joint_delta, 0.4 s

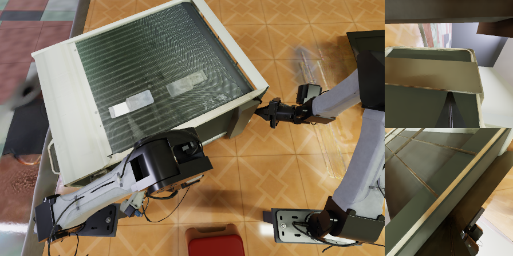R joints -9 145 59 16 -63 64, 383 -216 223, 29 86 -42, -74 -9 -67, 0. L joints -65 159 68 -80 -32 93, 125 250 266, 12 98 -14, -2 14 99, 0. Camera 54 0 887, 36 2 -93, 3 -100 -1

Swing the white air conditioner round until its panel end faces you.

R489489498522470514500 L483472515512505512500
